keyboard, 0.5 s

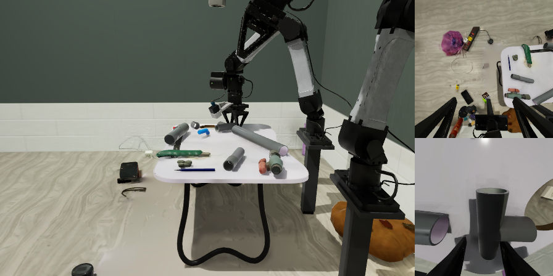R 110 299 1303, 2 100 -1, -53 2 85, 57. L 69 4 660, -47 88 2, 7 1 100, 95. Camera 319, 0 26 97, 100 0 0

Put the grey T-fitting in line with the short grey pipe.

R> f3 x40
